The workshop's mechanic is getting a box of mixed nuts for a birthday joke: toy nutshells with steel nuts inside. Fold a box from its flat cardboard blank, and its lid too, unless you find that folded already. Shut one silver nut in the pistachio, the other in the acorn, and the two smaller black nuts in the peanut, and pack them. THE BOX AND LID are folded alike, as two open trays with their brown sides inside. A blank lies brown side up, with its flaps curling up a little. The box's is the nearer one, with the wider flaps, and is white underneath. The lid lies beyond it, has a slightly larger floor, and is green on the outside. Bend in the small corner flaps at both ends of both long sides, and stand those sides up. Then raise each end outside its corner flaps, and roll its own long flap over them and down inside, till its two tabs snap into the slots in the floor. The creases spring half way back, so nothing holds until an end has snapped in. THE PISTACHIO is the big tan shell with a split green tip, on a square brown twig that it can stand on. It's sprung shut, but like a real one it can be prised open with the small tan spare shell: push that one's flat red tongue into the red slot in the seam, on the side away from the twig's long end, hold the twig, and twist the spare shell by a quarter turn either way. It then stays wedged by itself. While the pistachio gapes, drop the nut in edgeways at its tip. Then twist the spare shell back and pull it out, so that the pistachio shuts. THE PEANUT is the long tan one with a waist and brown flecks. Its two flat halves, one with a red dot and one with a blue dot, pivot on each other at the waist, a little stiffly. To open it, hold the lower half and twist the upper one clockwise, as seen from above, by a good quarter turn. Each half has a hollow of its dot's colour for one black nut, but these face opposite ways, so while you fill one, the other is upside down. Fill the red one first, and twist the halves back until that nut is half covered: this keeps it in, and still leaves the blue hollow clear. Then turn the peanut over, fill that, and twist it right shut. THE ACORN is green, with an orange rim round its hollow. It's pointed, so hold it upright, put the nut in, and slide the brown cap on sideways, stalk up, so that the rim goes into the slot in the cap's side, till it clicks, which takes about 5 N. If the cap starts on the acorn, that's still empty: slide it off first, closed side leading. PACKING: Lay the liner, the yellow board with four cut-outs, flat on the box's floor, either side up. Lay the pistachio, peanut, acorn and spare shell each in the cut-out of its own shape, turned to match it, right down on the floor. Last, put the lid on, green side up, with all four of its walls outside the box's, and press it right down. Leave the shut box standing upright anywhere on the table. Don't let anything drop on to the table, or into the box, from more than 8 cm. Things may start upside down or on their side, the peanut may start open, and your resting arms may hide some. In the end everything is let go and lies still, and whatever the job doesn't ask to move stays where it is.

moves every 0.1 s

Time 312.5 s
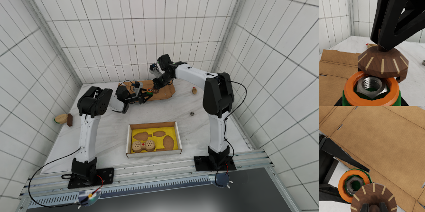C549 R494635404451576543573508568011 L485646409594498535535501406048

R504504498
R504504498
R504504498
R504504498
R504504498
R504504498
R503504498
R503504498
R503504498
R500504496499501497490
R497505495499501496490
R494504495499500494490
R492504495498500492490
R490504497497499495490 L500498500
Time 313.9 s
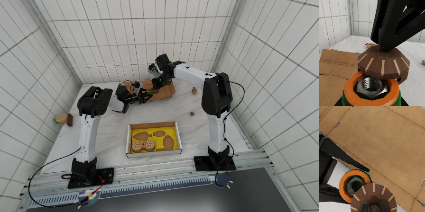C549 R493635404455578544574505567011 L485646409594498535535501406048

R490504498496499498490
R490504498
R489503499499499500490
R487503498502499499490
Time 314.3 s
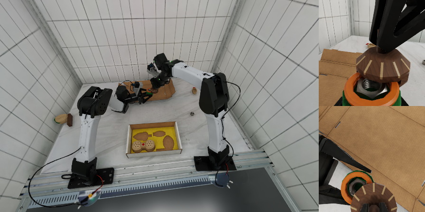C549 R492635404456579543574505567011 L484646409594498535535501406048

R486502498504499497490
R485501499502499501490
R487501500500499507490
R485501500498498507490 L501498500
